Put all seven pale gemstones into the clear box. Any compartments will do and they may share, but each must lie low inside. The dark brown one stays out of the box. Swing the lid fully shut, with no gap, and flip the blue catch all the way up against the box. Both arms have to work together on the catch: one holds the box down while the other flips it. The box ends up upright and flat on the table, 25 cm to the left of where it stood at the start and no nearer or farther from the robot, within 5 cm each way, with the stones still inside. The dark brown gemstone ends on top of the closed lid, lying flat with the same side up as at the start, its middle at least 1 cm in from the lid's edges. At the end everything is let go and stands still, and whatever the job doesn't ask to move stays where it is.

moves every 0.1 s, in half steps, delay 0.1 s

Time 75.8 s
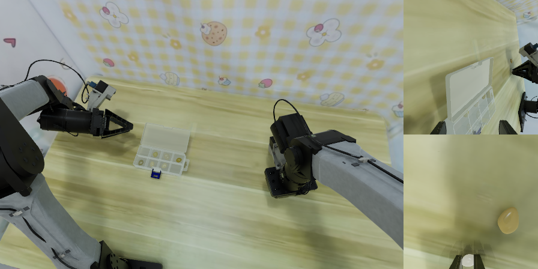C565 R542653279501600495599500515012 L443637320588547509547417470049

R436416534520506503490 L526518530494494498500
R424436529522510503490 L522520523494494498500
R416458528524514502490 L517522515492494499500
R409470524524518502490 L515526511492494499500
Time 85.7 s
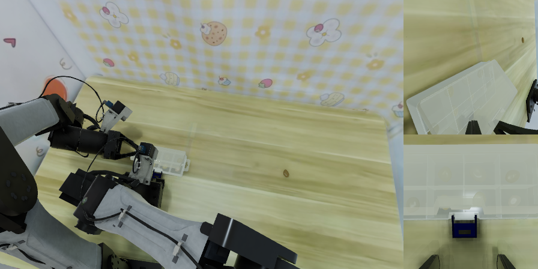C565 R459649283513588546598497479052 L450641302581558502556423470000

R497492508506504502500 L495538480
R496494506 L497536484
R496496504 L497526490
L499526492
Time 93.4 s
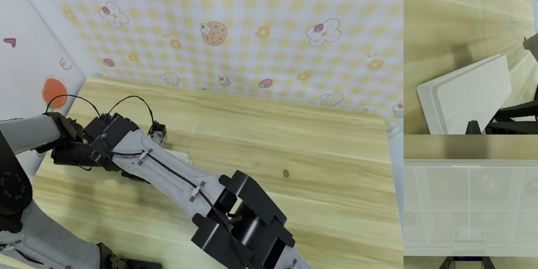C565 R459650288503600504598498479025 L450646299584554508554422467000

R504500472516502495521 L495538480489508511500
R514500469516502493511 L495538480489508511500
R524506462515502487500 L495538480487508511500
R523508460513502487500 L495538480487508511500
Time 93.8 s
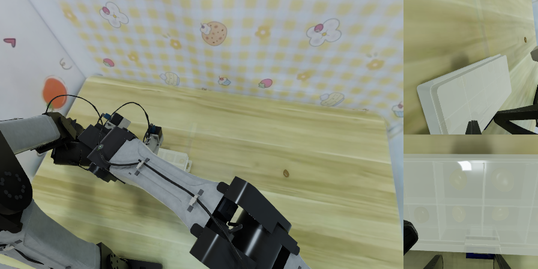C565 R457650287500599513598503479046 L450646299584554508554422467000

R523512460513502485500 L495538480489508511500
R526510464509502485500 L495538480489508511500
R536514476509504483500 L495538480487508511500
R541518485511506483500 L495538480487508511500
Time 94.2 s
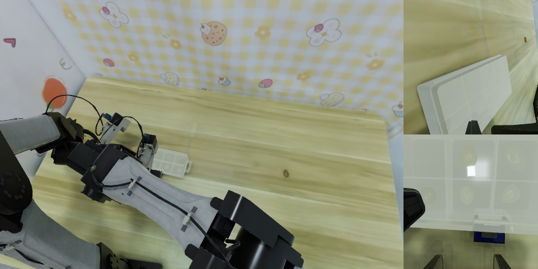C565 R454651283500598521598505480046 L450646299584554508554422467000

R543520485513504481500 L495538480489508511500
R541520483515504481500 L495538480489508511500
R539516483511502481500 L495538480487508511500
R541508485507502484500 L495538480487508511500
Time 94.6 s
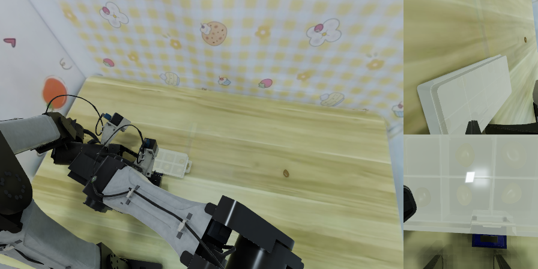C565 R454654283502596527598504480046 L450646299584554508554422467000

R541504489503504486500 L495538480489508511500
R541506489501504486500 L495538480489508511500
R539504487501502486500 L495538480487508511500
R539506487499502486500 L495538480487508511500
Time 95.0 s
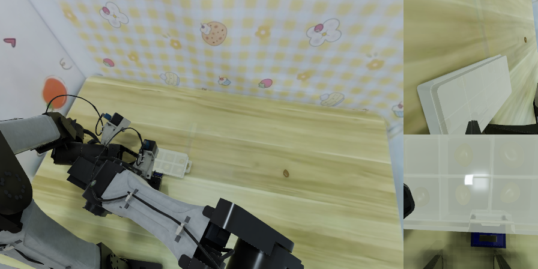C565 R455654283503595530598504479046 L450646299584554508554422467000

R531504488499502488500 L495538480487508511500
R521504491499500492500 L495538480489508511500
R514502493 L495538480489508511500
R508502495 L495538480487508511500
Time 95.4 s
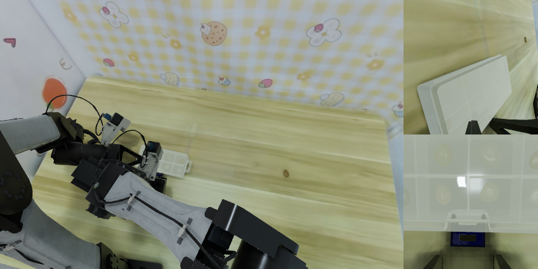C565 R458654282507595530598500478046 L450646299584554508554422467000

L495538480487508511500
L495538480489508511500
L495538480489508511500
R502502498498500500462 L495538480487508511500
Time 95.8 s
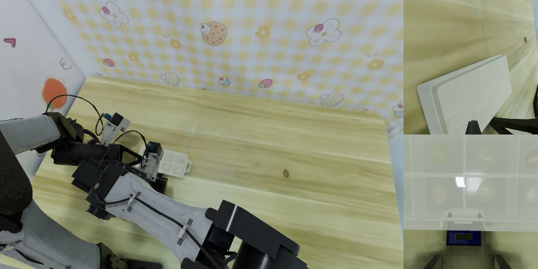C565 R459654282507595530598499478046 L450646299584554508554422467000

R500502498498500500462 L495538480487508511500
R500502500500500500483 L495538480489508511500
L493538480487508511500
L495538480487508511500
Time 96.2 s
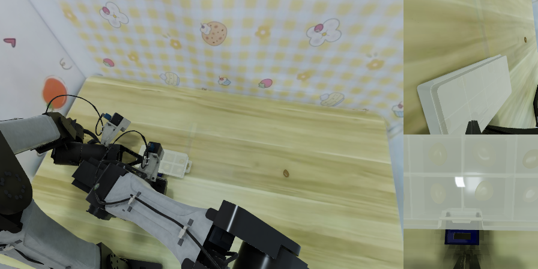C565 R459654282508595530598499478006 L450646299584554508554422467000

L495538480487508511500
R499502510500504500500 L495538480489508511500
R501502518500506500500 L493538480489508511500
R499502522500506500500 L495538480487508511500
R496502524 L495538480487508511500
R496500528 L495538480489508511500
R500500528 L495538480489508511500
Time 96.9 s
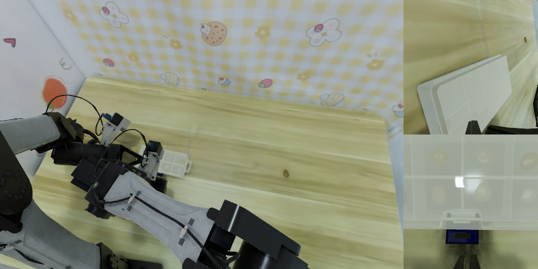C565 R459653282508595530597499478006 L450646299584554508554422467000

R498498528 L495538480487508511500
R498498528 L495538480487508511500
R498502526 L495538480487508511500
R498506526 L495538480489508511500
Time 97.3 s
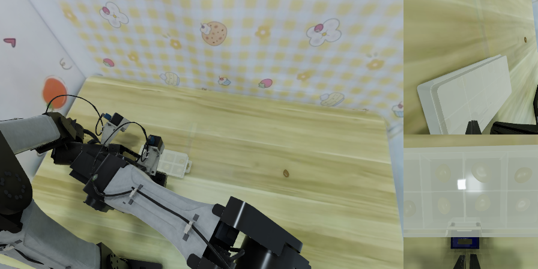C565 R459650285508595531597500476006 L450646299584554508554422467000

R500510524 L495538480489508511500
R499514522 L495538480487508511500
R501520516 L495538480487508511500
R499522514 L493538480489508511500
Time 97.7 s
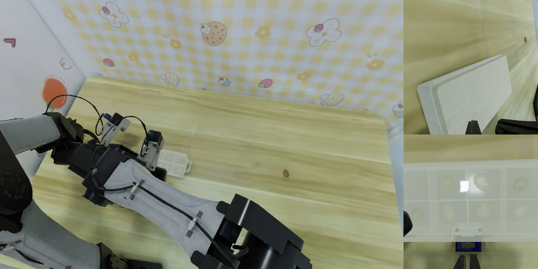C565 R459648287507595531597501475006 L450646299584554508554422467000

R499524512 L493538480489508511500
R499524512 L495538480487508511500
R499524512 L495538480487508511500
R501522510 L495538480489508511500
R500514506 L495538480489508511500
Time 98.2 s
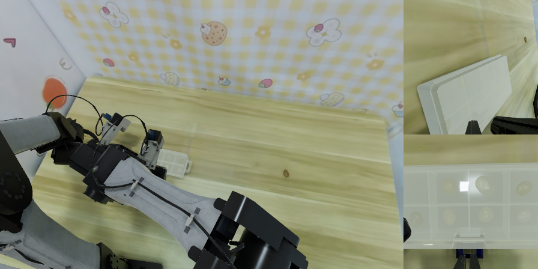C565 R459650288508595530597500476006 L450646299584554508554422467000

R498504502 L495538480487508511500
L495538480487508511500
L495538480489508511500
L495538480487508511500
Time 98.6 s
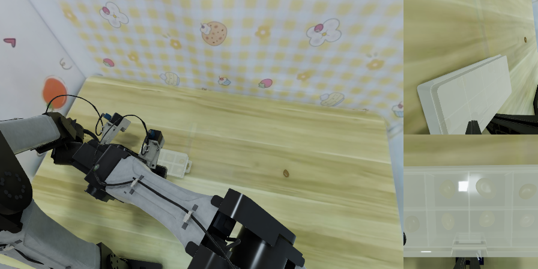C565 R459651288508595530597499476006 L450646299584554508554422467000

L495538480487508511500
L495538480489508511500
R500500500500500500540 L495538480489508511500
R500500500500500500540 L495538480487508511500
R500500500500500500520 L495538480487508511500
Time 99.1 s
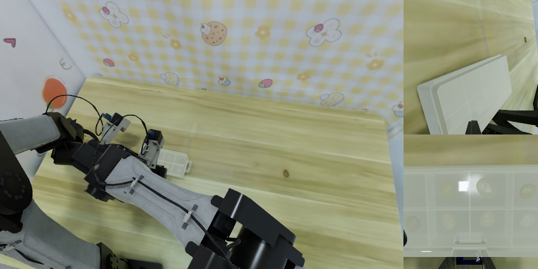C565 R459651288508595530597499476036 L450646299584554508554422467000

L495538480489508511500
L493538480487508511500
L495538480487508511500
R499502492512500497500 L495538480489508511500
R499506484522500495500 L495538480489508511500
R505516486533500490500 L495538480487508511500
R507516486539502489500 L495538480487508511500
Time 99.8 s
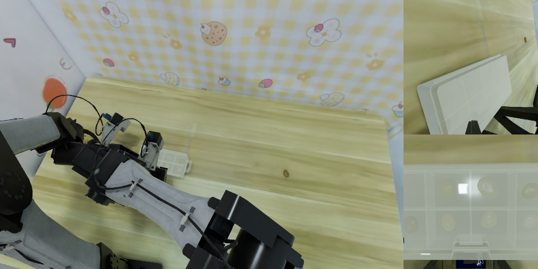C565 R459653288510593534597498477046 L450646299584554508554422467000

R508502493532504494495 L495538480489508511500
R514498495516504495495 L495538480489508511500
R516500493506504498495 L495538480487508511500
R513500491502504498495 L495538480487508511500
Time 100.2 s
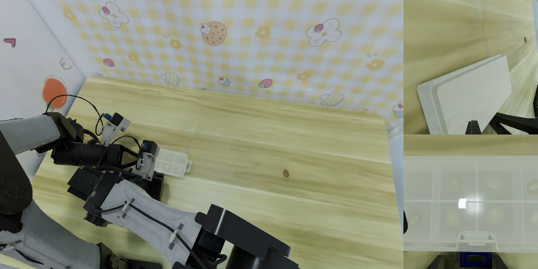C565 R458654287512587547598499478041 L450646299584554508554422467000

R513500491 L495538480487508511500
R513500491 L493538480489508511500
R511500491 L493538480489508511500
R511500491 L495538480487508511500
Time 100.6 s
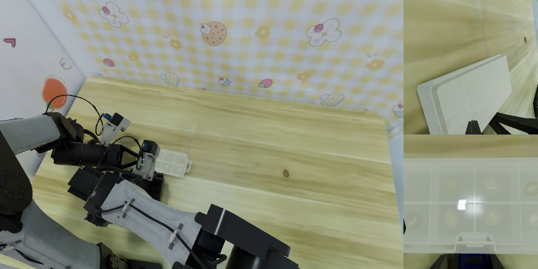C565 R458654288513587548597499477037 L450646299584554508554422467000

R511500491 L495538480487508511500
R511500491500502500495 L495538480489508511500
R507500491500500500495 L495538480489508511500
R502500494498500500495 L495538480487508511500
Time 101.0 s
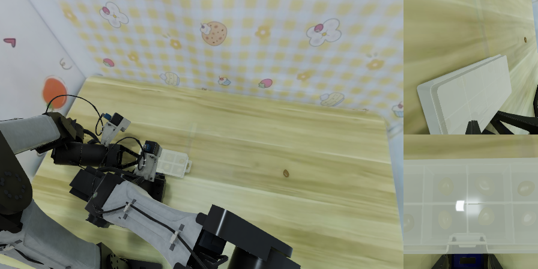C565 R460654287514586549597498476034 L450646299584554508554422467000

R498500494498500500495 L495538480487508511500
R496500496498500502495 L495538480487508511500
R496500496498500502495 L495538480489508511500
R498500496498500500495 L495538480487508511500
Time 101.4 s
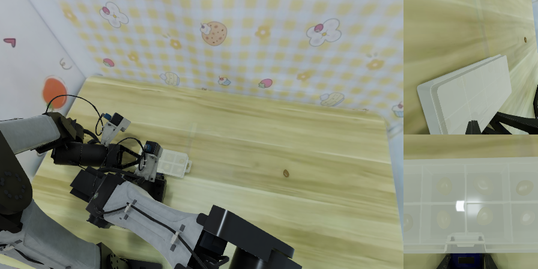C565 R460654287513586549597499476028 L450646299584554508554422467000

R500498496500500500495 L495538480487508511500
R500498496500500500495 L493538480489508511500
R500500496500500500495 L493538480489508511500
R500498496500500500495 L495538480489508511500
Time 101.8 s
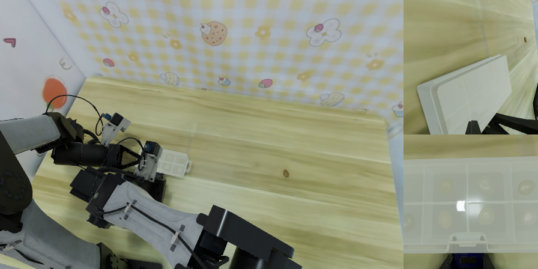C565 R459654287513586549597499476025 L450646299584554508554422467000

R500494496488500503509 L495538480489508511500
R500488496478500505500 L495538480489508511500
R498486496468498508500 L495538480489508511500
R494484500467498510500 L493538484489508511500
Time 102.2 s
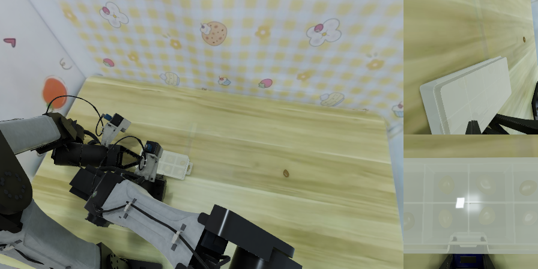C565 R460653286513589543597498475025 L450646298584554508553421468000

R492484507467496512500 L493538484489508513500
R493484513467496512500 L493538484491508513500
R491488513467494512500 L491538487491508513500
R489488513467494512500 L491538487491508513500
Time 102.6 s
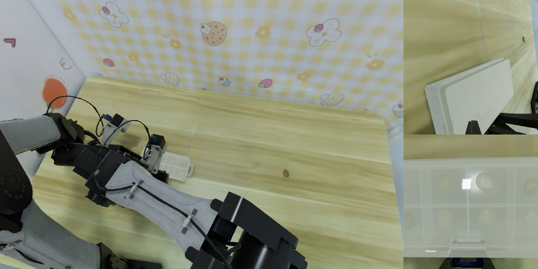C565 R461651285509596526596498474025 L450646298584553508553421468000

R489488515469494512500 L491538487491508513500
R489488515469494512500 L491538487491508513500
R489492513479494511500 L491538487491508513500
R487494513489494511500 L491538485491510513500
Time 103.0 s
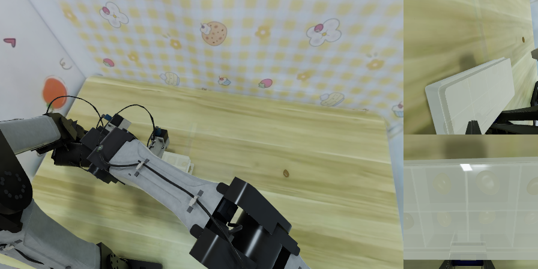C565 R461650285506599508596496474025 L451646298584553508553421468000

R489496515497494508500 L491538485491510513500
R489496515500494506500 L491538487491508513500
R489496515500494506500 L491538487491508513500
R491496517500496506500 L491538487491510513500
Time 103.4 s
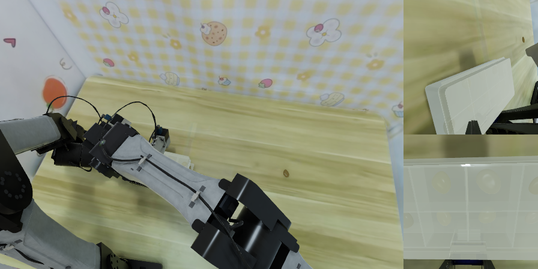C565 R461650285505600505597497474025 L451646298584553508553421468000

R491496515502496506500 L491538485491510513500
R489496515502498506500 L491538487491508513500
R493496513 L491538487491508513500
R493496513 L491538487491510513500
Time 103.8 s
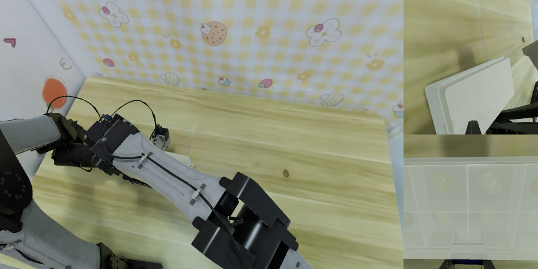C565 R461650285504600502597497476025 L451646298584553508553421468000

R493496511 L491538485491510513500
R493496511 L491538485491508513500
R493496511 L491538485491510513500
R494496494514502499521 L491538485491510513500
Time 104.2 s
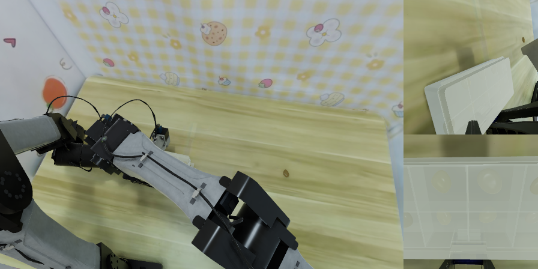C565 R461650286504600502597497476025 L450646298584553508553421468000

R497496478522502499521 L491538485491510513500
R508496475518502493511 L493538484489510513500
R518498467519504489500 L493538484489510513500
R518496469521506489500 L491538485489508513500
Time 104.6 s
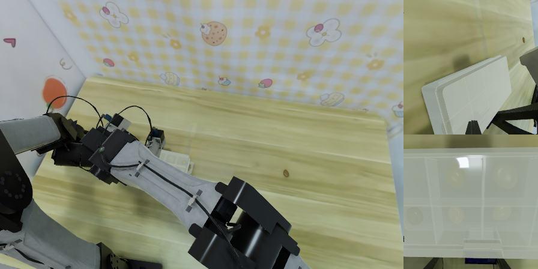C565 R458652286502599511598501478046 L450646298584553508553421468000

R518498467521506489500 L491538485489508513500
R518498471517506491500 L491538485489508513500
R521500479517508491500 L491538485489508513500
R523500482515508491500 L491538485489508513500
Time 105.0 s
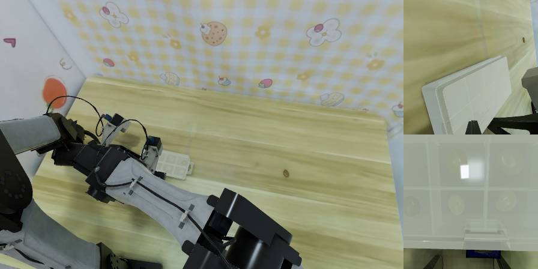C565 R457654283504598521598500479046 L450646298584553508553421468000

R527504484515508491500 L491538485489508513500
R527506484513506491500 L491538485489508513500
R529508482509506489500 L493538484489510513500
R531508482503506490500 L493538484489510513500
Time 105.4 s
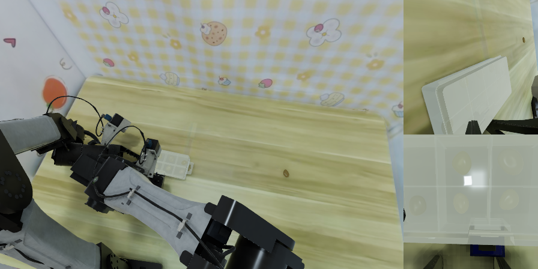C565 R456654284504596529598502478046 L450646298584553508553421468000

R531508482501506490500 L491538485489508513500
R531508482499506492500 L491538485489508513500
R531508480499506492500 L491538485489508513500
R531508480499506490500 L491538485489508513500
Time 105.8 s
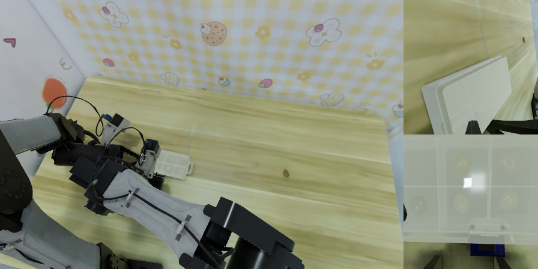C565 R456654284505595530597502478046 L450646298584553508553421468000

R525508482497506492500 L491538485489508513500
R521508483497504492500 L491538485489508513500
R517506485498502494500 L491538485489508513500
R513506489498502494500 L491538485489508513500
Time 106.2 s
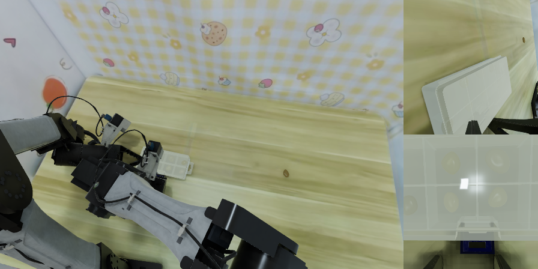C565 R458654283507595531597501476046 L450646298584553508553421468000

R511506489496500496500 L491538485489508513500
R509506491 L493538484489508513500
R506506494 L493538484489510513500
R502506494 L491538485489508513500
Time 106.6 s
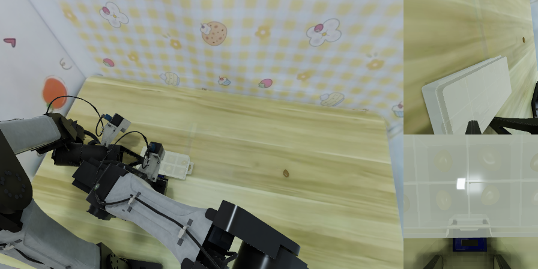C565 R459654282508595531597500475046 L450646298584553508553421468000

R502506496 L491538485489508513500
R502504496 L491538485489508513500
R504504500498500498462 L491538485489508513500
R508504503498498498462 L491538485489508513500
R506504506498498498483 L491538485489508513500
